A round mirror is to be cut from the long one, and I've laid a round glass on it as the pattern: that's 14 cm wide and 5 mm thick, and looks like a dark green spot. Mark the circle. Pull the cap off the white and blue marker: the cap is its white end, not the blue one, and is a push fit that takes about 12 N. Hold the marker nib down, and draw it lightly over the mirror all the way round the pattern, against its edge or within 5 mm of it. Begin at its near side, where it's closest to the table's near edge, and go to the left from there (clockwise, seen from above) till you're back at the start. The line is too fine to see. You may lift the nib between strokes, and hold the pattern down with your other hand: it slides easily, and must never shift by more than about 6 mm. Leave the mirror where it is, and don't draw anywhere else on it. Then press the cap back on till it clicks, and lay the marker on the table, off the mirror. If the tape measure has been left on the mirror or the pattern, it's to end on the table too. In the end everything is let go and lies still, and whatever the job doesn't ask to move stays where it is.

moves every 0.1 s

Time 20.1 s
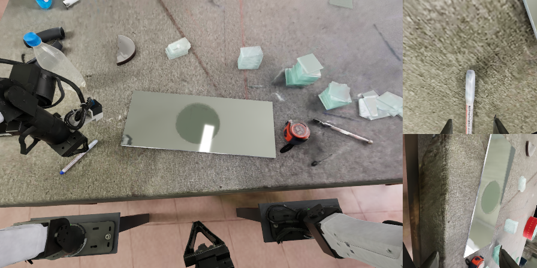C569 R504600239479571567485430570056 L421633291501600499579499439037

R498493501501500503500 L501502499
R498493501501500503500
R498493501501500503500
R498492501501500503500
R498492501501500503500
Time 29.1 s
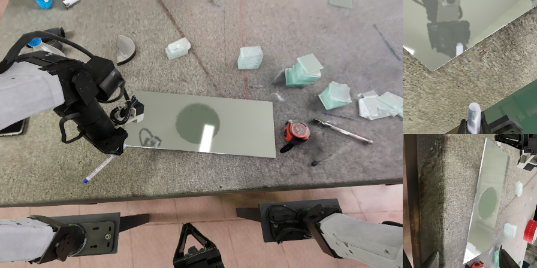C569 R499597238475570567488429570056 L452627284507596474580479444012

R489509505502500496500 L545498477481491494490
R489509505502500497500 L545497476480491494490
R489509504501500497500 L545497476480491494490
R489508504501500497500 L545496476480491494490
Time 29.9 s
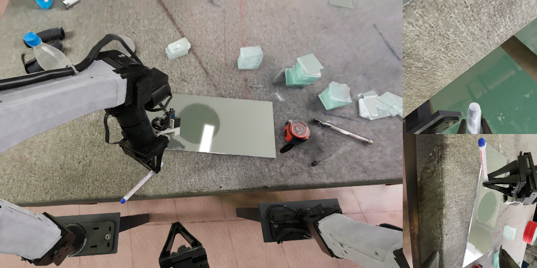C569 R494598239475570567488429570056 L478622271519581445581455462012

R489510506501500497500 L545494475478491496490
R489511506502500497500 L545494475478492496490
R489511506502500496500 L540495477479492496490
R489517511502500496500 L533496480482492497490
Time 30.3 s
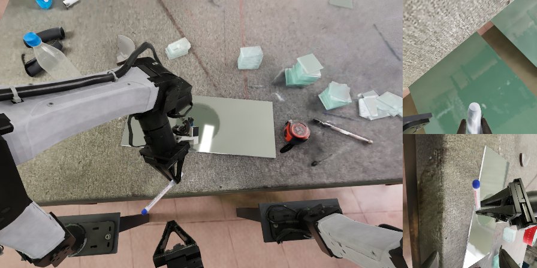C569 R492599239475570567488429570056 L491620264525570434580446473012

R488521516501500497500 L527496484484493498490
R493520515502500495500 L519498489487494499490
R500524517504499492500 L512501493490495500490
R501525516503499492500 L506503495492496501490
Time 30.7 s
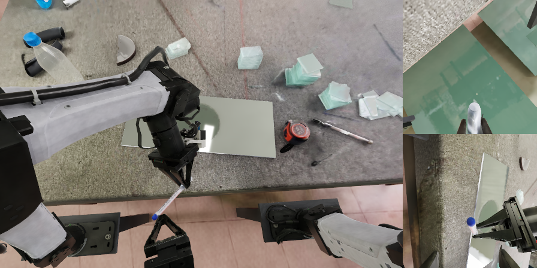C569 R488601242472570566491430571056 L496618262529565430579442479012

R502526517503500492500 L504504496493497501490
R503524516503500492500 L504504496494498501490
R503523514503499492500 L503504496494498502490
R504521512503499492500 L503505496494498502490
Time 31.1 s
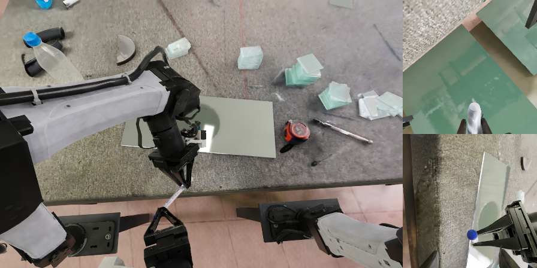C569 R487603245473570566490430570056 L496618262529564429579442480012

R504520512503500493500 L503505496494498502490
R503520512502500493500 L503505496494498502490
R503521513502500493500 L503505496494498502490
R504520511502500493500 L503505496494498502490
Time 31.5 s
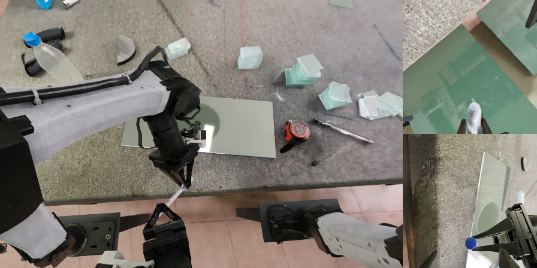C569 R486605247473570566490429570056 L496618262529564429579442480012

R505519509502500493500 L503505496494498502490
R505518507502500493500 L502504497496498501490
R505517507502500494500 L501502498
R505517507502500494500
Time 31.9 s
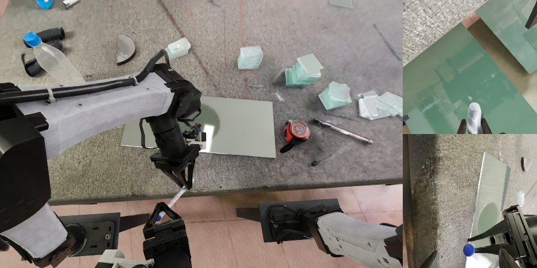C569 R486605247473570566490429570056 L497619261529562427580442483012

R506517507502500493500
R506516507502500494500
R505516507502501494500
R506516507502501494500
R505516507502501494500
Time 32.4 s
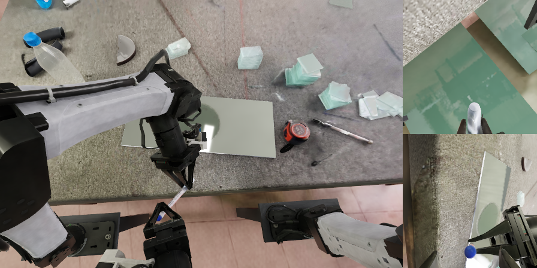C569 R486605247473570566489429570056 L497619261530562427580442484012

R505516507502500494500 L499501499
R505516507502500494500 L498501498
R505516507502500494500 L499501499
R505515507502501494500 L499501499
R505515507502501494500
R505515507502501494500
R505515507502501494500
R505515507502501494500
R505515507502501494500
R505515507502501494500
R505515507502501494500
R505514506502500494500
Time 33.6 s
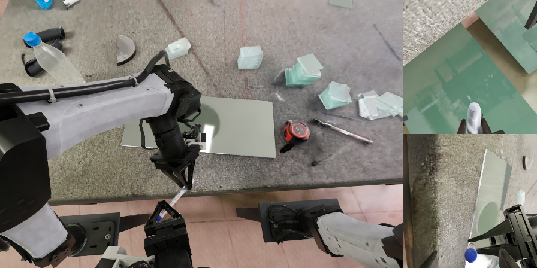C569 R487607248476570567488429569056 L497619261530561427580442484012

R504510504501500496500
R502505502
R500502501
R500502501
R500503501500500499494
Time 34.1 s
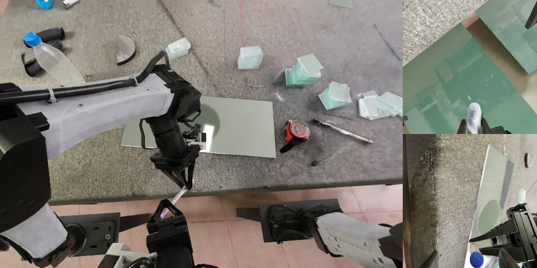C569 R487609248477570568487429569055 L497619261530561427580442484012

R500503502500500499494
R501505505500499499484
R501506507500499499486
R502506509500499499478
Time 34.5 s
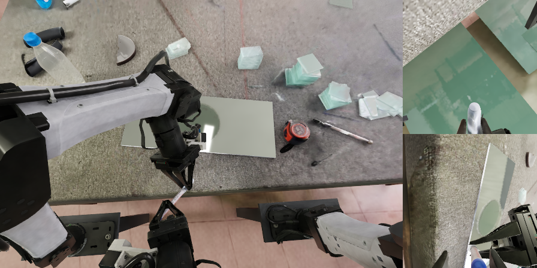C569 R487611250478570568486429569033 L497619261530561427580442484012

R502503508500499500484
R502502507500499500479
R503500505499499500486
R503501502497499500486 L499498499
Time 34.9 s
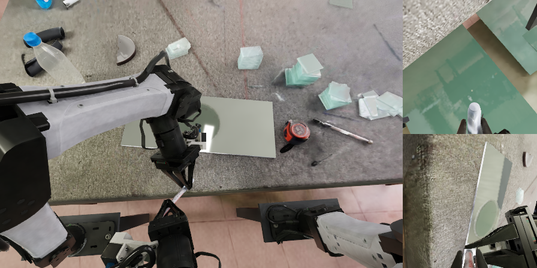C569 R487611253477568570487427567011 L497620261530562427580442483012

R504502501497499499489 L499498499
R504502501497499499490 L500498499
R504502501497500499490 L500498499
R502499499497499500490 L501499501
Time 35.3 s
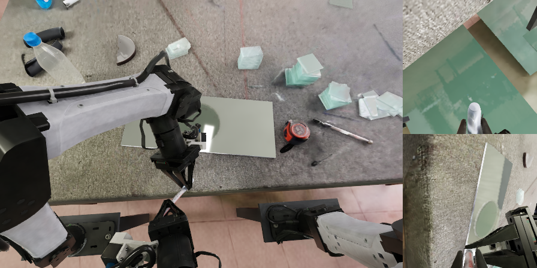C569 R487611253477568569486427567010 L497620261529562428580443483012

R499497497497499501490 L501500503
R495492493496499503490 L503502507500500499490
R490488489496498504490 L504503510501500498490
R487483486496497506490 L505504513503500498490
R482479484496497507490 L506505516504500498490
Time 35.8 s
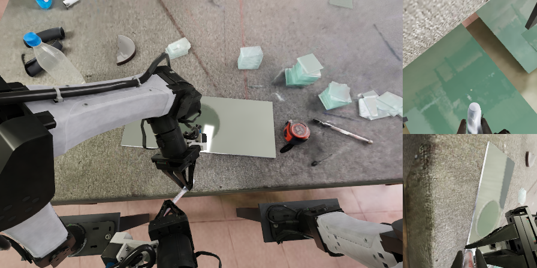C569 R487611252478570568486429569010 L497620261530560426580442485012

R480476482496497509490 L506507519505500498490
R477475479496496510490 L505509521506500499490
R473470475496495512490 L506512526508499499490
R471466472496495513490 L506512528508499498490
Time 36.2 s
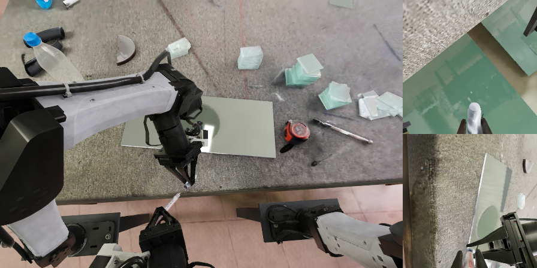C569 R483606248472570566488430570010 L498622265531562428579441484012

R481474484495499512490 L506507527509501497490
R489482492493501512490 L506506530511501497490
R500492507490505514490 L505506537515503497490
R508496519487509518490 L504504540517504497490
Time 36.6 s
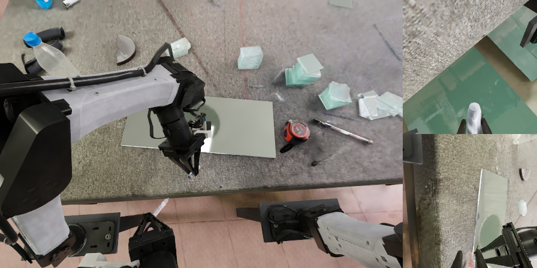C569 R479603247465570563498433574010 L501623271533567433578441479012

R519499531485511517490 L504505543519505497490
R521501534484512517490 L504506544519506497490
R516501523487508513490 L502505536515505498490
R516503521487507512490 L501506538515505498490
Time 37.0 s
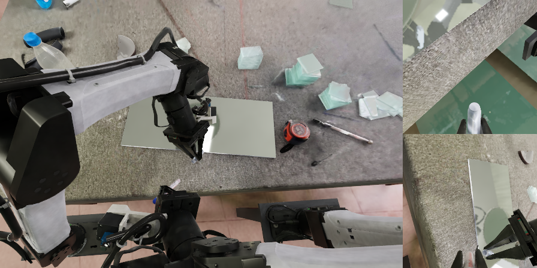C569 R486604260462571559519443580010 L503624281532574441575442468012

R516504523486507514490 L502506541516504497490
R515503520488507512490 L502505539515504497490
R515501521487506513490 L502505540515504498490
R514503523486507514490 L504506544516504498490
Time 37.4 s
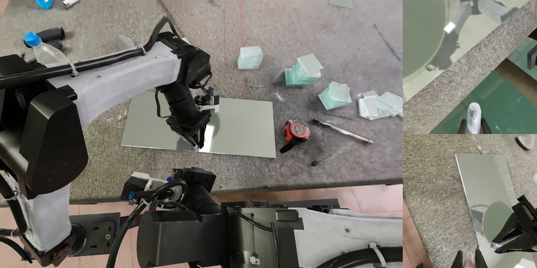C569 R491607270459572557534454582010 L504625290533580449572444459012

R514503520488506512490 L503505540514503498490
R512504519488505513490 L501505542514503498490
R512506521487506515490 L502505545515503497490
R511505518488505513490 L502504541514503497490
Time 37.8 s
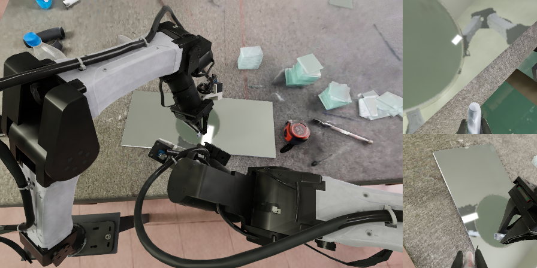C569 R497609280457572555549467581010 L506626300535584458570447452012

R510505518487504514490 L501504543514503498490
R509507521486505516490 L501504546515503497490
R508506516488504514490 L500504541514502498490
R505508512489503514490 L498504539513502498490
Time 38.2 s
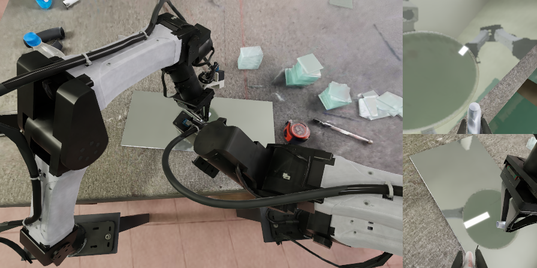C569 R502613290454572552560482578011 L508628310537586466567450446012

R502508510490502514490 L498504537512502499490
R503508511490502513490 L499504536511502499490
R500505504492500510490 L497504529509501500490
R497507499493499508490 L495506523508501501490
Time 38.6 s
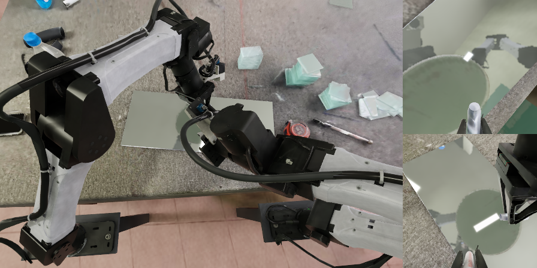C569 R505615296450570551566492575011 L508629317538588471566452442012

R495510497494498506490 L494508519507501502490
R497512498495499505490 L494509518506501502490
R497511498495499504490 L493509518505501502490
R498509498496499504490 L494508518505500502490
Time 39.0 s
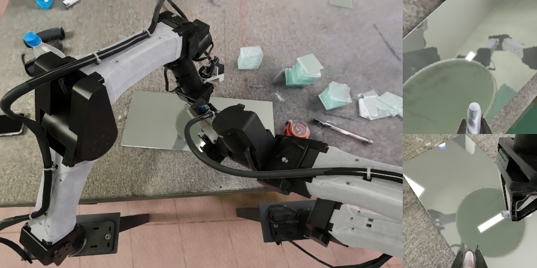C569 R505619297449570550567496574011 L507632318537588471566453441012

R497506498496498504490 L494504517506500502490
R497507496497498503490 L494504515505500502490
R496507496497498503490 L494506514505501502490
R496508495497498503490 L494508514504501503490
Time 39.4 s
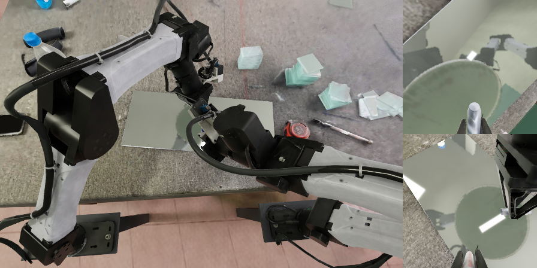C569 R505621297448570550567497574011 L507633319535589471567455441012

R496505495497498503490 L494507514504500502490
R496503495498498503490 L495504514505500502490
R496500496498498503490 L495501512505500501490
R496500496498498503490 L495500512505500501490
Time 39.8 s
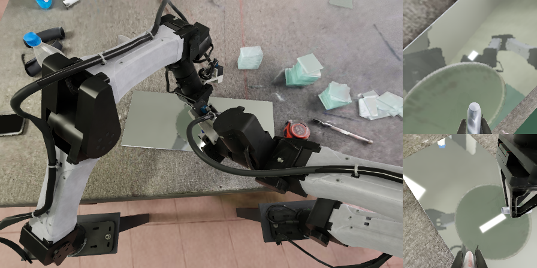C569 R505622297448570550567498574011 L507634319535589472567455441012

R496500496498498502490 L495500511504500501490
R496500495498498502490 L494500510504500501490
R496500496498498503490 L494500511504500501490
R496500496498498503490 L494500510504500501490
R496500495498498503490 L494500510504500501490
R496500496498498502490 L494500510504500501490
R496500496498498502490 L494500510504500501490
R495499496498498503490 L494500510504500501490
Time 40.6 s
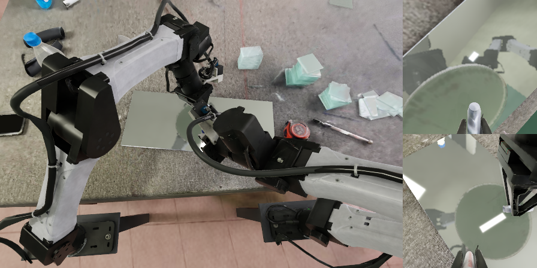C569 R505622297448570549568498574010 L507634320535590473567456440012

R495499496498498503490 L495500508503500501490
R495499496498498503490 L497499506
R496499496498498503490 L499499503
R496499496498498503490 L500499503
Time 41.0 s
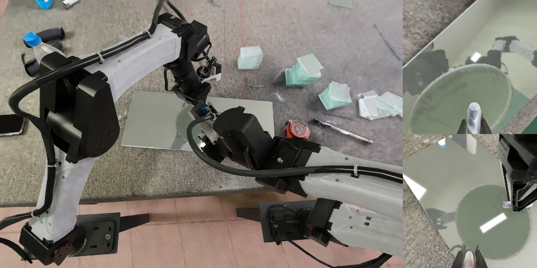C569 R505622297448570549567498574010 L505635322534591474568458440012

R496500496498498502490 L500499502
R497500497498498502490 L501498502
R497500497 L501499502
R497500497 L501498502
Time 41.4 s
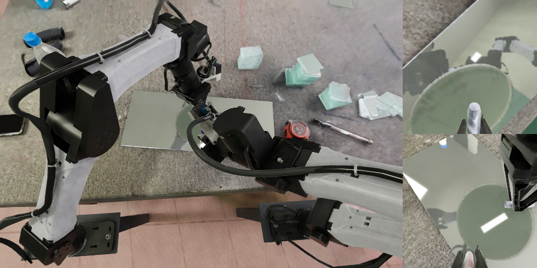C569 R505622296447570548567499574010 L505635322534591474568458440012

R497499498 L501499502
R498499498 L501498502
R498499498 L500498502
R497499498 L501499502
R497499498 L501499502
R497501495499498503490 L500504501500501502490
R496503492499498504490 L499510500500502503490
R497508490499498504490 L497515500500501504490
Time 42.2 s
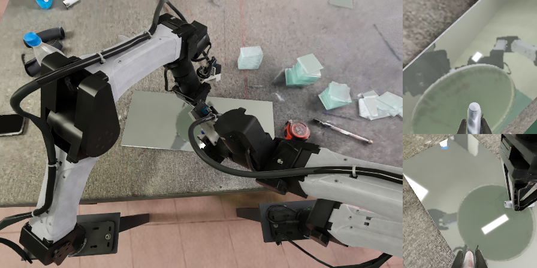C569 R505623296446569549567500574010 L505636322532591474568459439012

R497510489499498503490 L496518498499501505490
R497511493498498502490 L495519496498501505490
R497512497 L494522495497501506490
R497511500 L492525494496501507490
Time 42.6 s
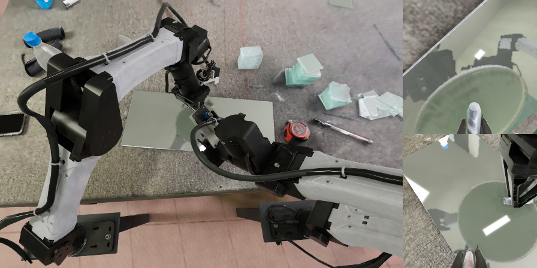C569 R505626296445568549567501574010 L503639322529592474569461439012

R498510501498497500490 L491527493496501507490
R501508500498498499490 L490528492496501508490
R502509497498498498490 L487534490495501510490
R502509496498498497490 L484539488494502511490
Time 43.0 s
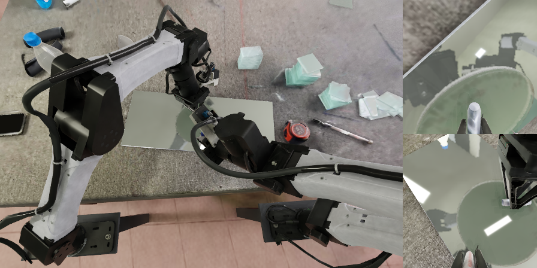C569 R504627297445568548567502574010 L503640322528592473570461440012

R502510496498498496490 L481544487494502513490
R499508495499498496490 L481544487494502513490
R497507493499498497490 L482544487494502513490
R495505496501501496490 L482544487494502513490
R492504499503503496490 L481544487494502513490
R487504499504504495490 L481544487494502513490
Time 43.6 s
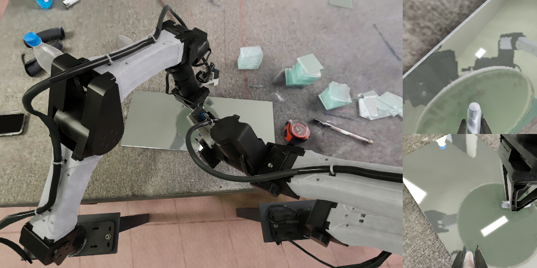C569 R503627297447567552568498573010 L503640322528592473570461439012

R484505498503503495490 L481544487494502513490
R482505499504503496490 L482544487494502513490
R482505500504503496490 L481544487493502513490
R483506502504504496490 L482544487493502513490
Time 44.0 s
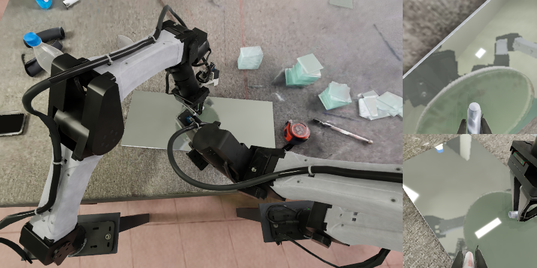C569 R497627297450566556570492571010 L503640322528592473570461439012

R484507502504504495490 L482544487494502513490
R485507504504503495490 L482544488494501512490
R487507506504503495490 L481544487493501513490
R488508506504503495490 L481544487493501513490
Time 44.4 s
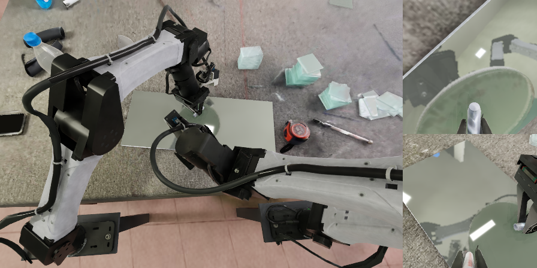C569 R491627298454564561571486569010 L503640322528592473569461439012

R489509507505503495490 L482544487494501513490
R490509509505503494490 L482544487494501513490
R491510510505502493490 L481544487493501513490
R493510511506502492490 L481544487493501513490
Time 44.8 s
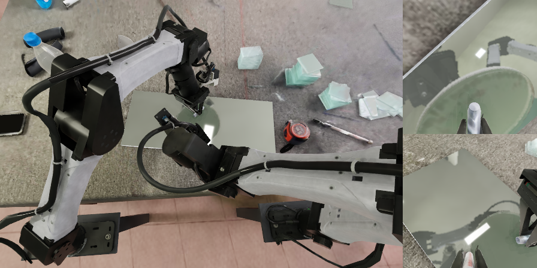C569 R487627301457561566573481565010 L503640322528592473569461439012

R494511511506501492490 L482544487493501513490
R496512512505502492490 L482544487493501513490
R498513514505502492490 L482544487494501513490
R502513517505503492490 L482544487494501513490
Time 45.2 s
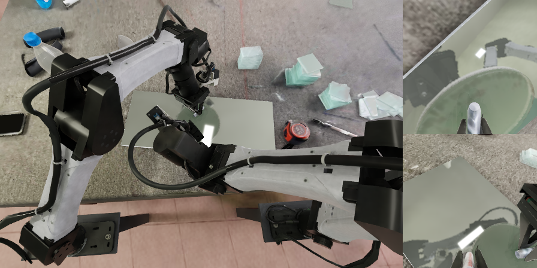C569 R483627305459558571574475562010 L503640322528592473569461439012

R505514520504504491490 L481544487493501513490
R507515521504504491490 L481544487493501513490
R508515521504504491490 L482544487493501513490
R511516520504504490490 L482544487493501513490
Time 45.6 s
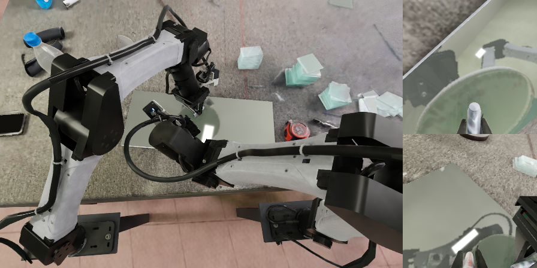C569 R482628310462554575575471559010 L503640322528592473569461439012

R512517519504504490490 L482544487494502513490
R512517514502503491490 L482544487494501513490
R514517513502503490490 L481544487493501513490
R515517513501503490490 L481544487493501513490
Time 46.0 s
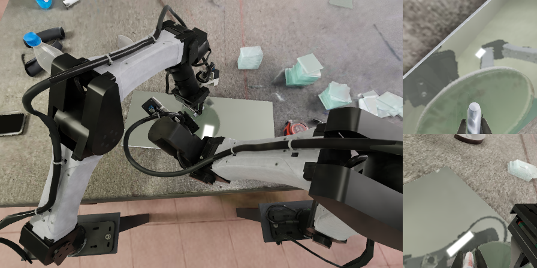C569 R482628314464552577576467557010 L503640322528592473569461439012

R515518514502504491490 L481544487493501513490
R515517511501504491490 L481544487494501513490
R515518511501504491490 L481544487494501513490
R515518511500503492490 L481544486493501513490
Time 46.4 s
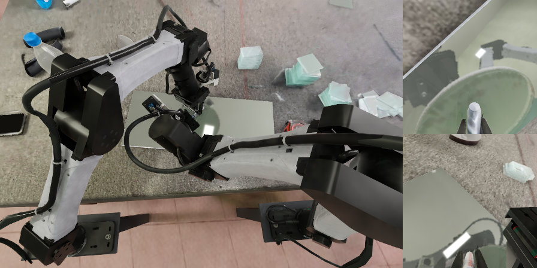C569 R482628316466551579576465555010 L503640322528592473569461439012

R516518512500504492490 L481544486493501513490
R515518508500503492490 L481544487493501513490
R514518506499503492490 L481544487493501513490
R514518504499502492490 L481544487493501513490
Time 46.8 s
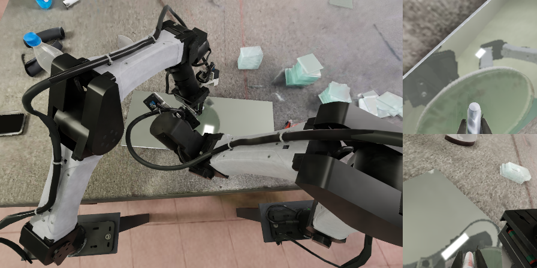C569 R483628318467550580577465554010 L503640322528592473569461439012

R513518504499502492490 L482544487493501513490
R513518504498502492490 L482544487493501513490
R513518504498502493490 L482544487494501513490
R513518504498502493490 L481544487494501513490
R513518503498502493490 L481544487493501513490
R511518501498501494490 L481543487493501513490
R508518499497500495490 L482543487494501513490
R504514497496499497490 L482542487494501512490
R500510495496498499490 L482541487494501512490
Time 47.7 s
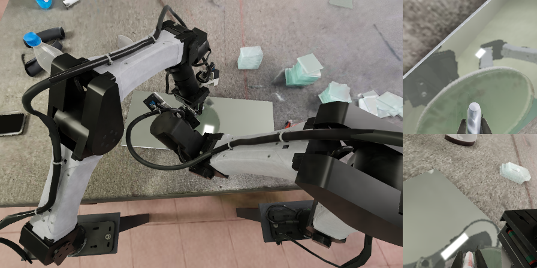C569 R483628318467550580577464554010 L503640322528592473569461439012

R497501497497498500490 L483541487494501512490
R494493499498498501490 L483541487494501512490
R492482501498498502490 L484539488494501512490
R490473502499498502490 L485537488494501511490
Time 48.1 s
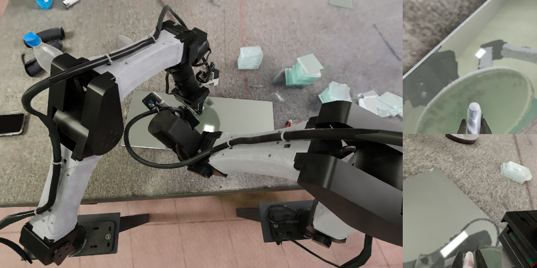C569 R482628318468552579575463555010 L503640322528592473569461439012

R490465501499498503490 L487532490495501510490
R492466502501499505490 L487532490495501510490
R493469503503500506490 L487533490495501510490
R492475504503500506490 L487533490495501510490
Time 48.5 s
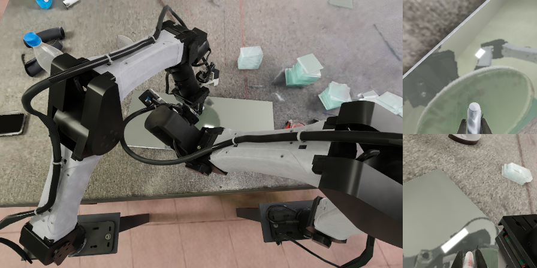C569 R482625317468554578574463557010 L503640322528592473569461439012

R493478504502500506490 L487533490495501510490
R493478504502500506490 L487533490495501510490
R493478504503500506490 L487533490495501510490
R493478504503500506490 L487533490495501510490
R493478503502500505490 L487533490495501510490
R493478504502500505490 L487533490495501510490
R492477504503500506490 L487533490495501510490
R492477504503500506490 L487533490495501510490
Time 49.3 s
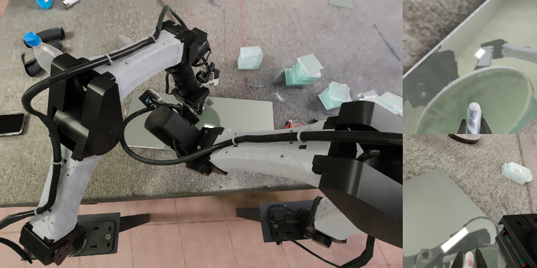C569 R482625317468555577574463557010 L503640322528592473569461439012

R492477504503500506490 L487533490495501510490
R492477504503500506490 L487533490495501510490
R492477504503500506490 L487533490495501510490
R492477504503500506490 L487533490495501510490
R492477504503500506490 L487533490495501510490
R492478504503500506490 L487533490495501510490
R494483503502500505490 L487533490495501510490
R497492501 L487533490495501510490
